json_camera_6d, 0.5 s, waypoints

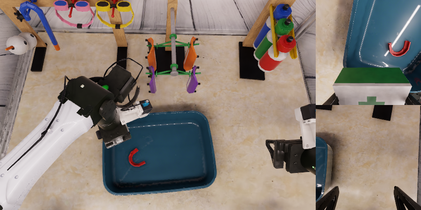R 327 96 535, -5 -20 98, 100 -7 3, 87. L -123 70 627, 2 35 94, 41 85 -33, 76. Camera 754, 0 -34 -94
{"right": {"position": [0.327, 0.096, 0.535], "rotation": [-0.059, -0.978, -0.202, 0.997, -0.067, 0.034], "gripper": 0.087}, "left": {"position": [-0.123, 0.070, 0.627], "rotation": [0.912, -0.391, 0.126, 0.410, 0.851, -0.328], "gripper": 0.076}}

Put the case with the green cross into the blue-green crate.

{"right": {"position": [0.327, 0.096, 0.536], "rotation": [-0.063, -0.977, -0.202, 0.997, -0.070, 0.032], "gripper": 0.088}, "left": {"position": [-0.066, 0.086, 0.639], "rotation": [0.990, -0.134, 0.052, 0.144, 0.926, -0.349], "gripper": 0.062}}
